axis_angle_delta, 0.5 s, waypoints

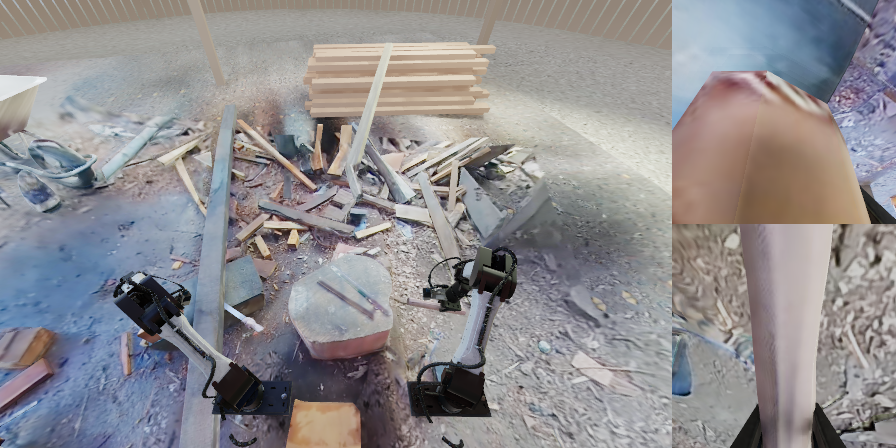R 349 -399 98, -5 20 -98, 99 -13 -7, 30. L 252 701 182, -19 13 -97, -71 -70 4, 81. Camera -107 22 1157, 66 2 -75, 1 -100 -2

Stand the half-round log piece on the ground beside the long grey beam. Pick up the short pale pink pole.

right position: 0.1 1.2 17.0; rotation: -0.41 -0.02 -0.91 8.5; gripper: 0.0
left position: -9.1 -1.4 2.9; rotation: 0.11 0.04 0.99 30.7; gripper: 6.0
